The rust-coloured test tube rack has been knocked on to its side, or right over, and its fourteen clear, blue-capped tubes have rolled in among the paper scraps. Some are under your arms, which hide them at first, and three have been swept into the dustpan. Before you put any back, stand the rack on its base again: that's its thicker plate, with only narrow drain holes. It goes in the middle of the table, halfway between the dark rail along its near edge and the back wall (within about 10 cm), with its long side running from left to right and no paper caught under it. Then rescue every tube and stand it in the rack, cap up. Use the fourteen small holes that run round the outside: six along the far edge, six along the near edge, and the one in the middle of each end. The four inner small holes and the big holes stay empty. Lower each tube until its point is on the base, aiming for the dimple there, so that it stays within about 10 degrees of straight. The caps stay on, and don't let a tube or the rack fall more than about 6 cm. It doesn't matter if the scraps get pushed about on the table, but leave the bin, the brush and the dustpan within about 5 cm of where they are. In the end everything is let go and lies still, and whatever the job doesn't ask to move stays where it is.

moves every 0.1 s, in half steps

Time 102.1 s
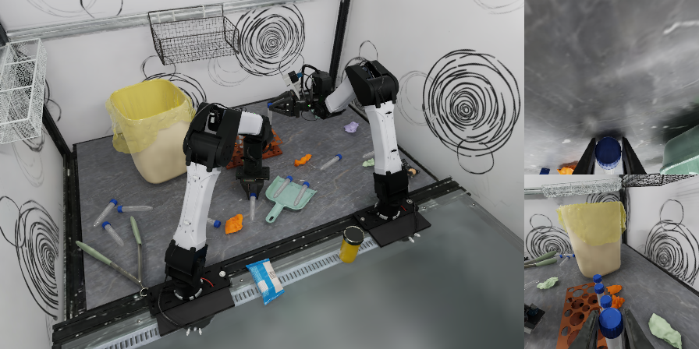C544 R507661499401504485485511598021 L494699425500597477600499499020

L500498500500500500488
L500496500500500500489
L500498500500500500489
R499510498498498501490 L500492500
R498518501496498499490 L500488500
R498526501 L500470500
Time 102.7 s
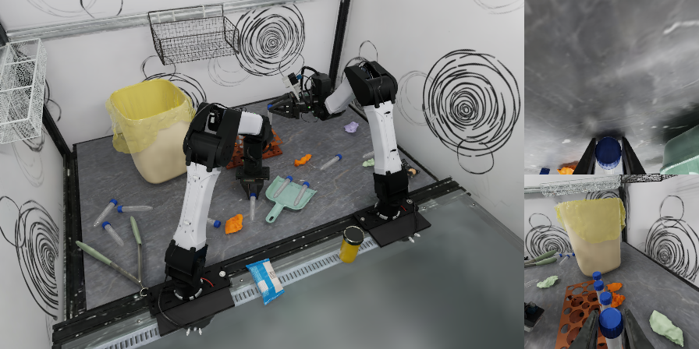C544 R507664499401504485485513598021 L494699425500597476600500499020

R499526503497500499490 L500454500
R499528503 L497430503504500499490
R499534503500500500490 L495410506510498497490
R498540501 L490408507520498496490
R498538501501500502490 L485416511529498497490
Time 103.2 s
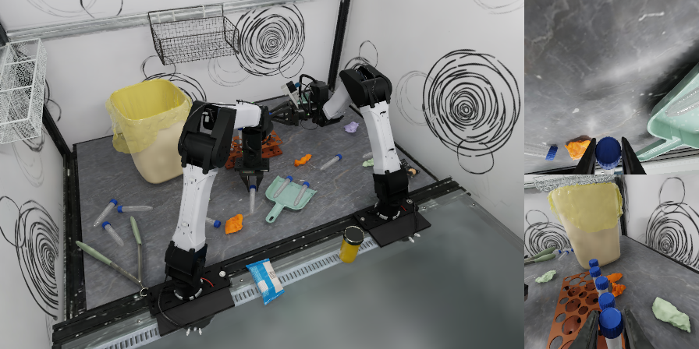C544 R507673499401506485486518597021 L495688425502598481600498499020

R500528500 L478430517531496499490
R498518501 L472448523532496501490
R500510500 L470460537534494502490
R499502498 L470464545539494503490
R499502496498498501514 L470462553541494504490
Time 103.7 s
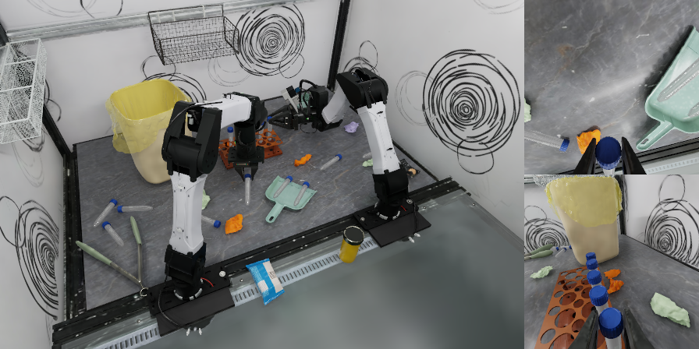C544 R507676500401505485486515598022 L491679427503600498600497500020

R499502496498498501510 L472458557543494503490
R499502498497498499507 L472456563545494503490
L472458563545494503490
R506474498 L472458565545496503490
R512450498 L473456569545496505490
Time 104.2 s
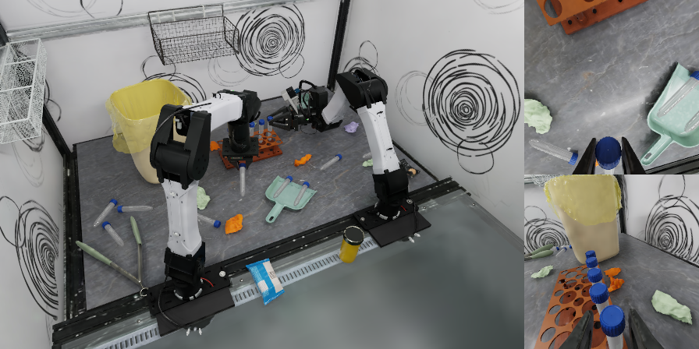C544 R507678500401506485487518597031 L486673434502598519600498503020

R523422499497502499500 L472454572547496504490
R532394501497504499500 L473450573547496504490
R532398494491512492500 L471448574549496503490
R530422489481518487500 L471446576550498505490
R523462478471524480500 L471444576550498505490
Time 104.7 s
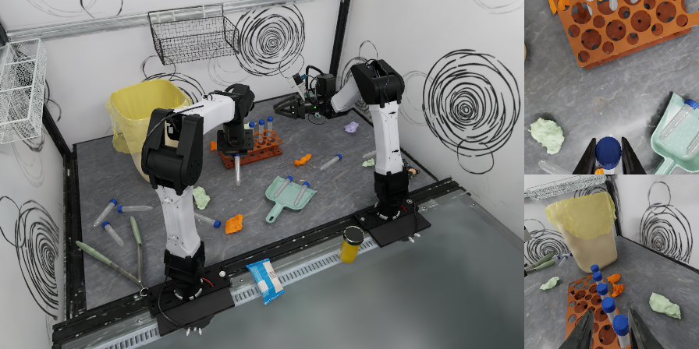C544 R513665499401510492495526596031 L482669442499593538600499505020

R518486478463528476500 L472442578552496507490
R513496475462530472500 L473438580552496507490
R510492472462530472500 L473436580554496506490
R506490465464530473500 L471430582554496504490
R507492462464530473500 L471428580556496506490
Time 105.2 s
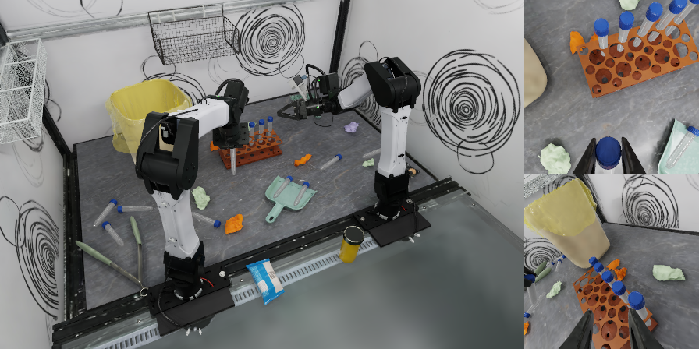C544 R515666493404526505517547586031 L478664450496583556600500507020

R509496462462532472500 L471424580556496506490
R511496463462532472500 L473422580558496505490
R513498462462532472500 L473418580558494505490
R515498460464534471500 L471416580560494504490
R516500457464534471500 L472412578560494504490
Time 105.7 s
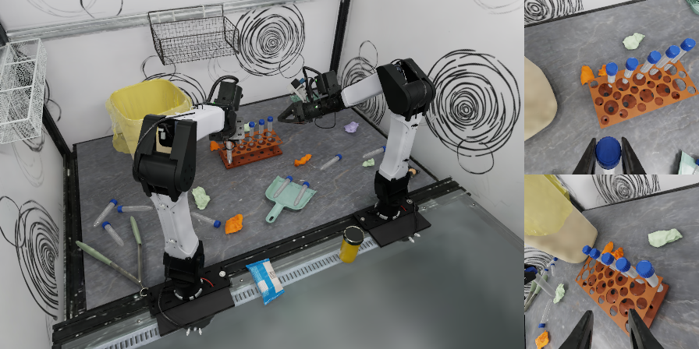C544 R517667485412546513542561567031 L474661459494570571600500508020

R515502455464534471500 L472410578560494504490
R518502457464534473500 L471408576562494504490
R520502456463534474500 L471408574563494506490
R522500456464534473500 L470412572563494506490
R521496454464534473500 L471414570562492504490
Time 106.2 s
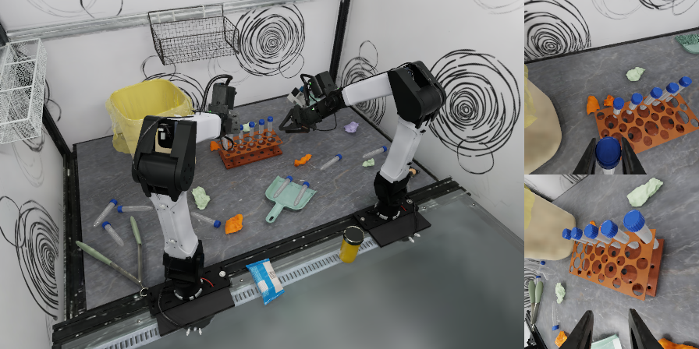C544 R519671476426565515564564541031 L470655468491552585599500510020

R519490454466534473500 L471422570562492504490
R517482459469534474500 L472432565560492504490
R515476462471536475500 L473448561558494505490
R517476459472536477500 L474450556559494502490
R518480457469536476500 L475462548555496502490
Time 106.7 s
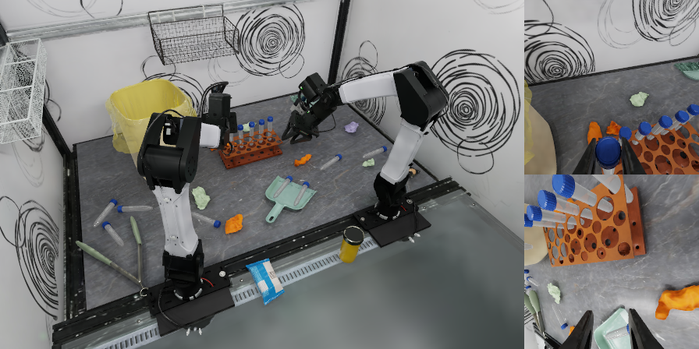C544 R522674466443581510582556513031 L466656476489534593599499512020

R518480457469536476500 L479468540551496501490
R518480457469536476500 L487478533539498503490
R517484455469534474500 L493484531528498502490
R519492452468534472500 L495472525525498500490
R518498450466534471500 L494462521523498501490
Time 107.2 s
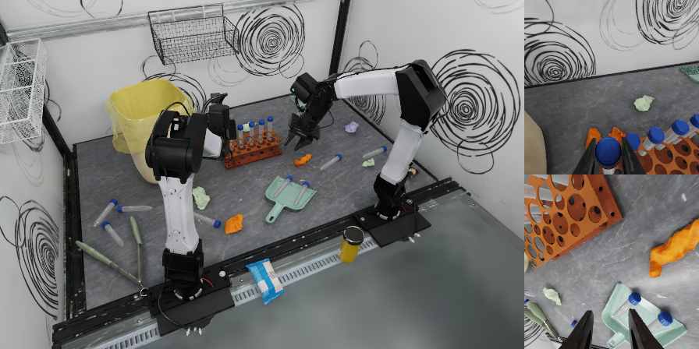C544 R524674458458591502590542486031 L465663479488528595599498513020

R518504450465534469500 L493452517523498501490
R516502451465536469500 L492452515523498501490
R512502452465536469500 L492454515521498502490
R510502453465534469500 L492456515521498502490
R506508458467532468500 L492460515520498502490
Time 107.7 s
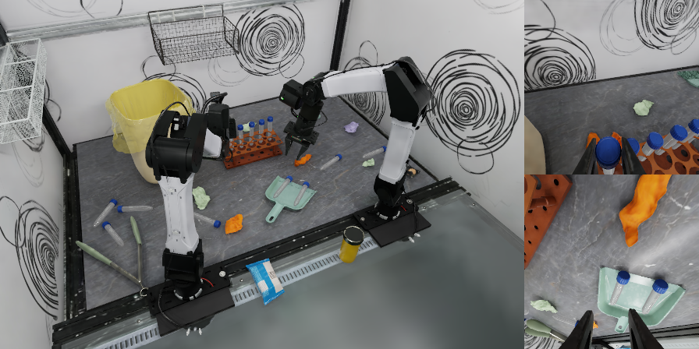C544 R524677450475596488590519461031 L465661479488524596599498513020

R501510462469532468500 L493466513517498501490
R499516471475524474500 L497472509513498500490
R501518477481518481500 L498476507510500499490
R503514482488512487500 L499484504506500500490
R500510485491506492500 L499490503
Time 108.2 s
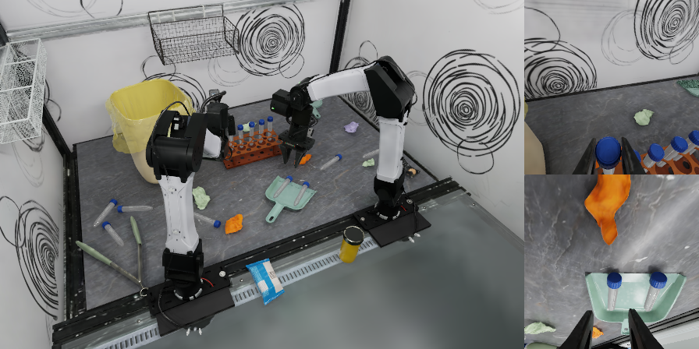C544 R523683447486597479585501448031 L464658481487518597599498513020

R498508486494502495500 L501494502
R498508488
R498510488
R501514489
R504518486
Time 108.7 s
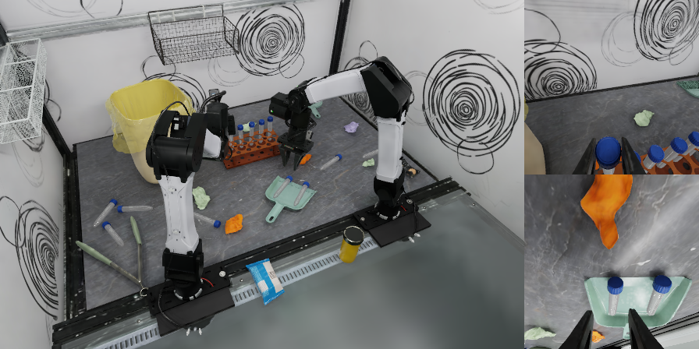C544 R523685447486597479585501447031 L464657481487518598599498513020

R502514487
R502506487
R501500489
R503500489
R504498486
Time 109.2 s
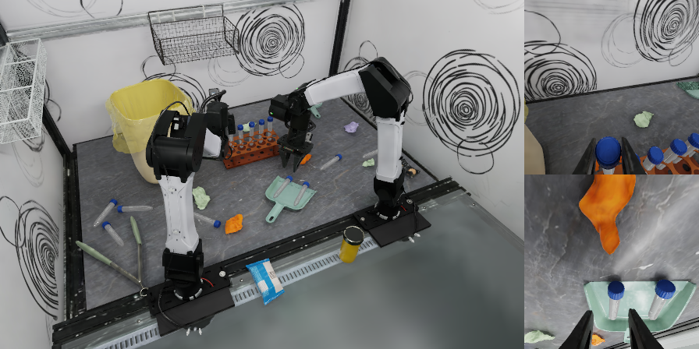C544 R523687447486597479585501447031 L464657481487517598599498513020

R504498486
R505498488
R505498490
R506500492
R506500494
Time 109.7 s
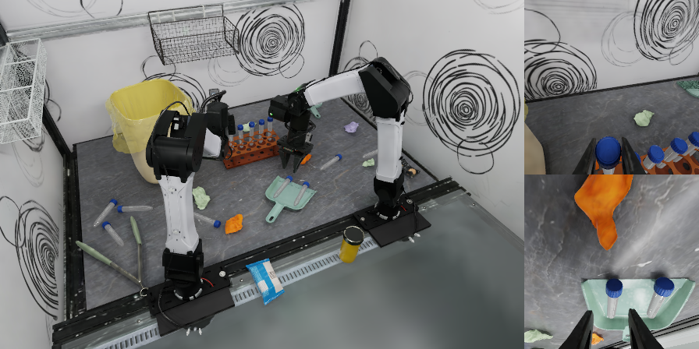C544 R523687446487597478585500448031 L464657481487518598599498513020

R505500496
R503500497
hold
hold
hold
R496510493501504502500 L500514500497498499490
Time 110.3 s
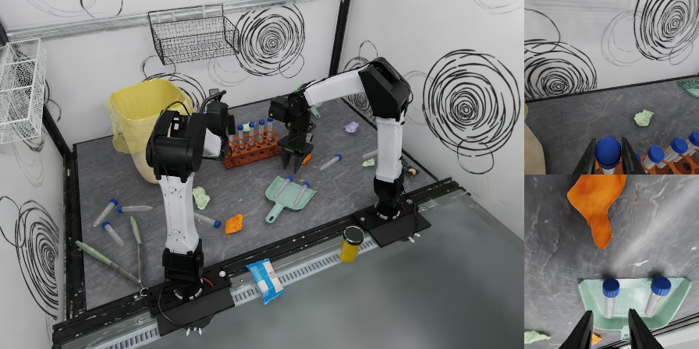C544 R523687445488597477585499447031 L464657481487518598599498513020

R491522484501506502500 L500528500493498498490
R488534487501506502500 L501536502491498499490
R482536497504504505500 L501544502489498499490
R482536508504504507500 L499548503491498499490
R485536511504504507500 L499546503492498500490
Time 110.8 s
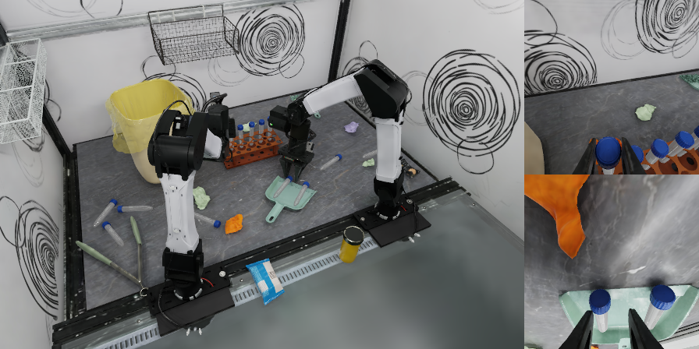C544 R524693442488596476584497446031 L464662481487522597599499513020

R485530511504502507500 L499552504494498500490
R490530509 L500554506494498500490
R495526506 L500554506
R501520504 L500548506497498499490
R496508508 L499536504
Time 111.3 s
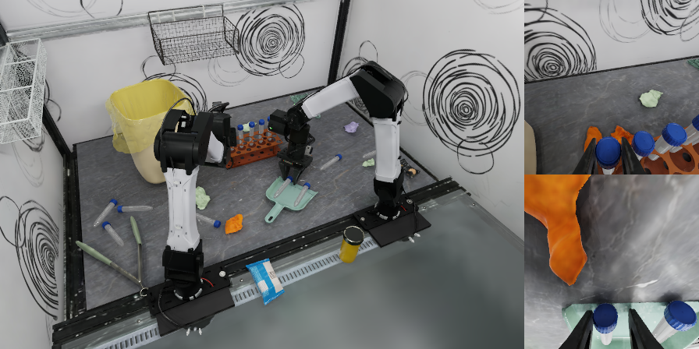C544 R523697442487596476584498445031 L464673482487528595599501513020

R492502509 L499528503499498498490
R492502509 L501516502
R492502509 L501508502
R494502508503500501477 L501506502503498497514
R496502508503500501477 L501504502503498497511
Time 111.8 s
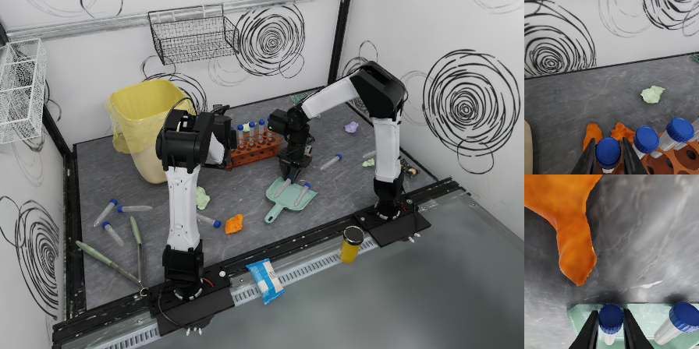C544 R522697443486596477584499445020 L464675482487529595599502513026

R497498505502500499488 L500504500503498497508
R497492505502500499489 L500504500
R497476505502500499489 L500482494
R500458506 L500460487
R498432507506500500490 L504428472497496499500
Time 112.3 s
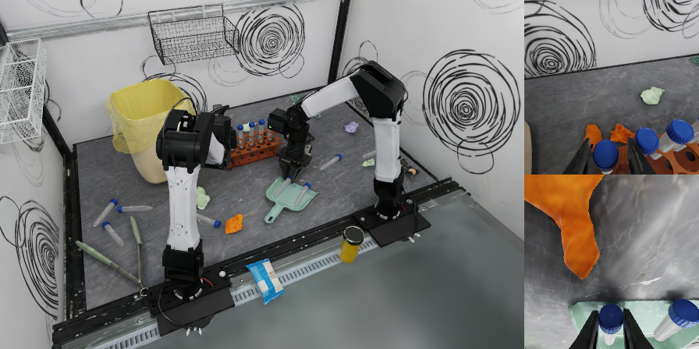C544 R522695443487596477584498445020 L464674482486529595599501514031

R500412508511498501490 L506396458495496497500
R502410512520494502490 L507392441486492494500
R502416514528492502490 L511414427475490493500
R505432515529490499490 L512450423464488492500
R503442524533490498490 L502476413456486493500
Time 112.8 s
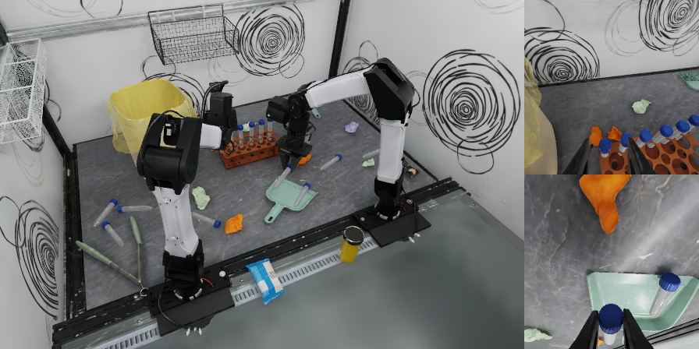C544 R521685444487598486585504448020 L466652474484533593598496518031

R502442535537488499490 L494486406450482493500
R500444534536490501490 L489494411454484493500
R498440540539488503490 L478488408456484493500
R495438545543486503490 L467490401453484491500
R496444541539486503490 L467496414460486494500
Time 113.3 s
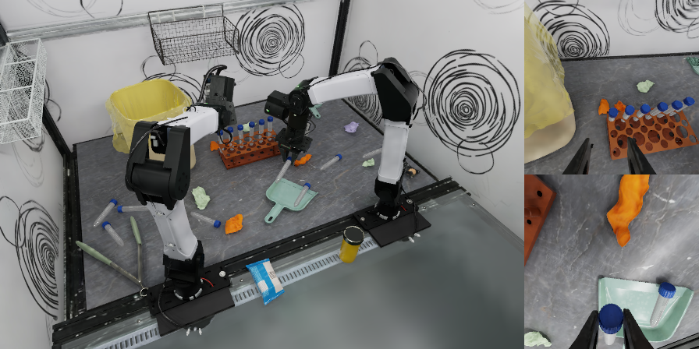C544 R522680449490599503588510454020 L465645462479553583596495527031

R493440544541486504490 L456492413462486493500
R489438552544484505490 L443494411460484492500
R487440546540486506490 L451498423464488492500
R484436551544486507490 L450494421466490492500
R484432555547486509490 L449496415465492490500
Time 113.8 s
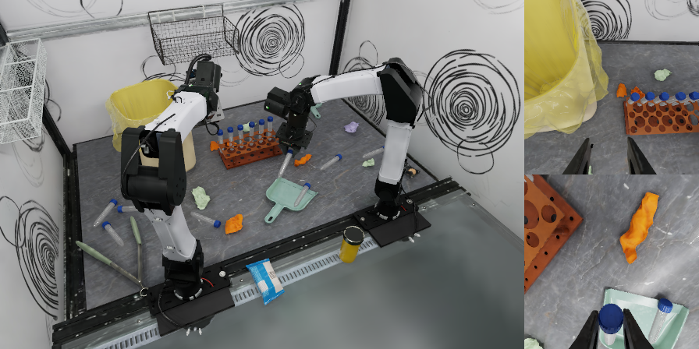C544 R522677453492598519592515463020 L455641453475566571593496537031

R484436549542488508490 L458498425470492491500
R483432553544486507490 L453494424470492491500
R484432557548486506490 L452494421467492489500
R484436549542488508490 L459498429472494492500
R483432553544488507490 L453500424470494491500
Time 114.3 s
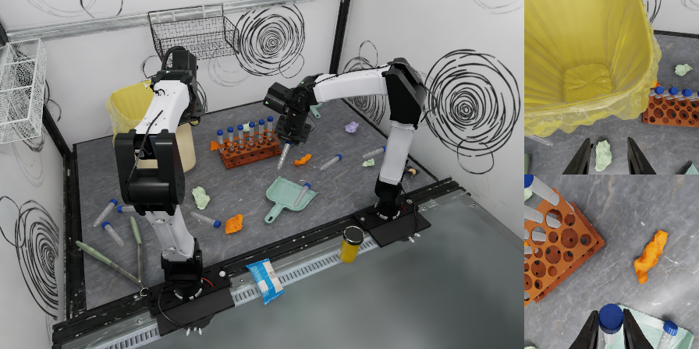C544 R521672460490593536594521473020 L443638445473575560589495546031

R486430555548486506490 L456506419467496489500
R488438548542488506490 L465502429472498492500
R488434550545488505490 L458504427470498491500
R489432552547488504490 L457510423467500489500
R489438545544490505490 L467510433470500491500
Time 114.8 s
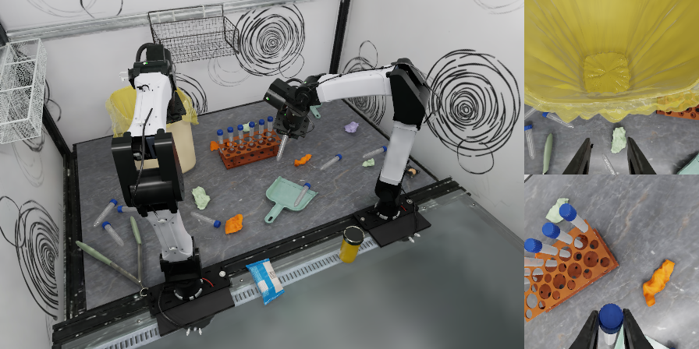C544 R519668467487585552596524484020 L431635436473582550585496553031

R488432548545490505490 L463516430467498489500
R486428550550488505490 L462522426465500488500
R489432545544490507490 L473522433469500489500
R487428546544490507490 L465522427467498487500
R484422549547492509490 L466522425466500485500
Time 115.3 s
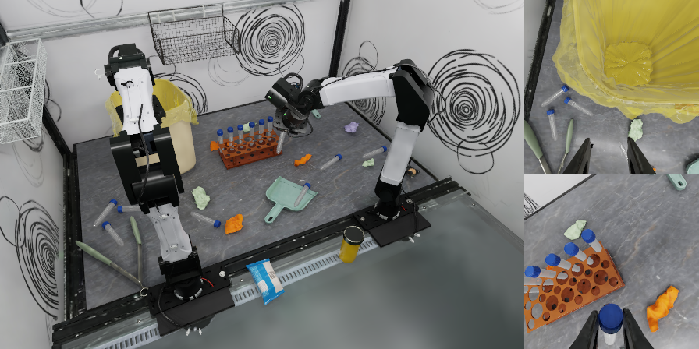C544 R518664472483575564597525496020 L421636428474588539581499558031

R487424546544494507490 L468522430469500487500
R489424545544494507490 L464530423466498485500
R491422545545494509490 L469538422463498482500
R491420547547494509490 L462540418461496481500
R493424538539498511490 L479534431467498483500
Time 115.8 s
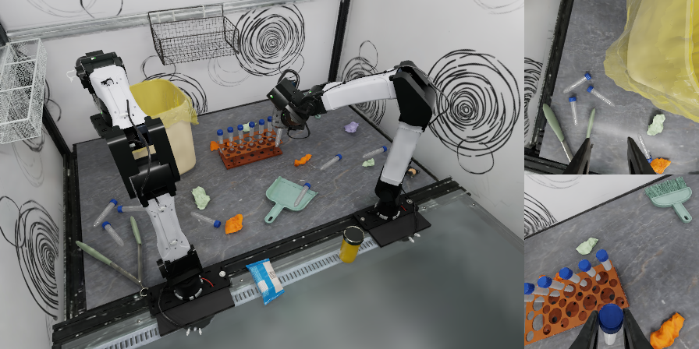C544 R516661477479563575597522508020 L407640418476594524576503565031

R491420538539498511490 L486542435466500484500
R492418542541498510490 L488550435465498482500
R495418544545496511490 L479560431461496481500
R495418544547496510490 L472572431456492480500
R493414544550496512490 L478580436454492481500
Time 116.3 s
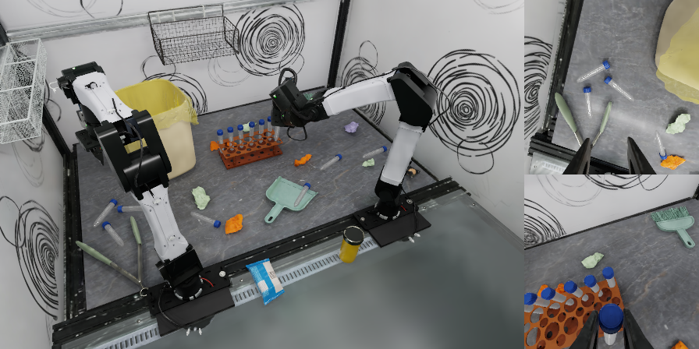C544 R514659482476552582597518517020 L399649411482598508573508568031

R490410543548498514490 L486576442454492481500
R492414540548498514490 L489580445454492481500
R492422536548498514490 L491584444452490481500
R494432533548498512490 L492582446455490483500
R494448529543498510490 L494584447455488485500
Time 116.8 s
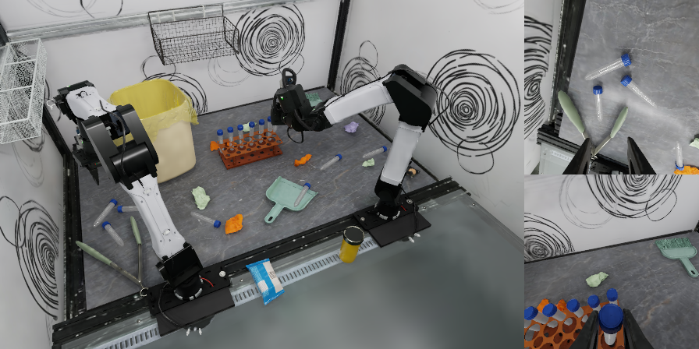C544 R513656486470534589595514527020 L391666408489599487570517570031

R494462527538498509490 L496582447455488485500
R496470522535500510490 L500578448457488484500
R498460520529502512490 L510552451466490485500
R497464516521502512490 L514540452471492488500
R497466516516504510490 L516532451476494491500
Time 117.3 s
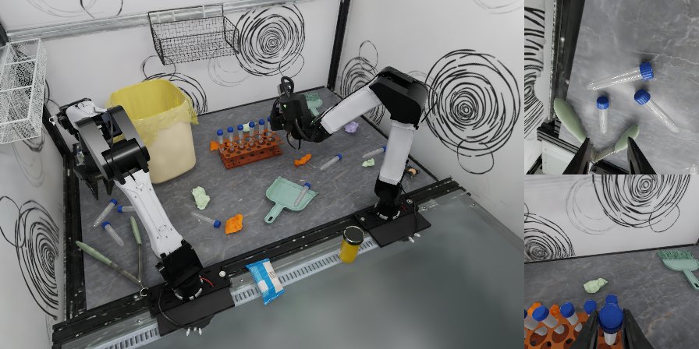C544 R512659488468526591595508531020 L387678407492596475566524571031

R498480515511504507490 L520536450476494489500
R500488513508504506490 L524538449475496487500
R502478512509504508490 L522534451477496486500
R502468512511504509490 L523526453479498488500
R502464512512504511490 L525524452479498488500
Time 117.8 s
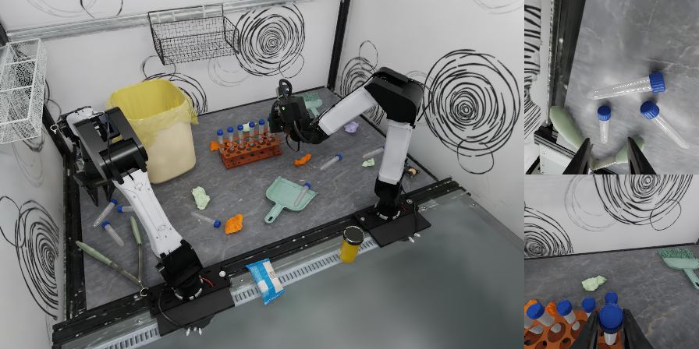C544 R512662488468527591595506531020 L386684405492596473565526572031

R501464510512504511490 L527524452479498486500
R501466510510504512490 L527524454479500486500
R503466510510506512490 L527524454479500486500
R503470510509506510490 L529520453479500486500
R502474508507504508490 L530514455481500485500
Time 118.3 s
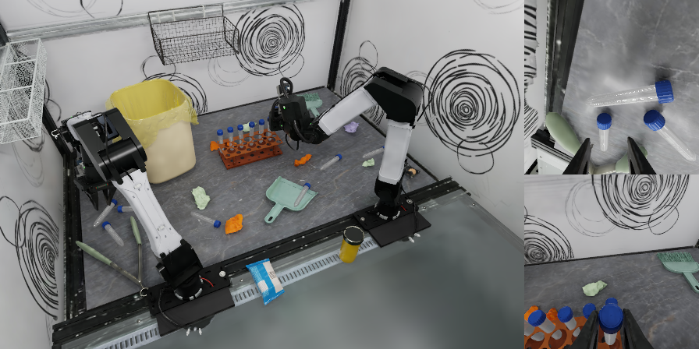C544 R512660489469524592595508530020 L385687405492596472564526572031

R502482506504502505490 L532508454481500485500
R501488502 L532506454481500485500
R500490500 L534506454478500484500
R497492499 L534504456478502484500
R497492499 L533502458481502485500
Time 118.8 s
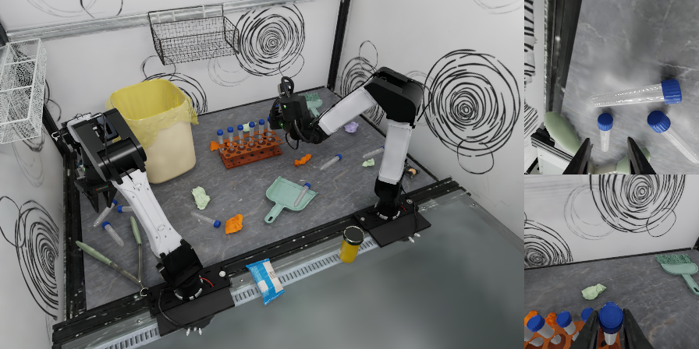C544 R512659490470522593595509529020 L386688403493595470564527572031

R497492499 L529500466483502486500
R498492501 L521498474488500489500
R498492501 L512496484492500494500
R497492499 L508496491
R497492499 L503498497
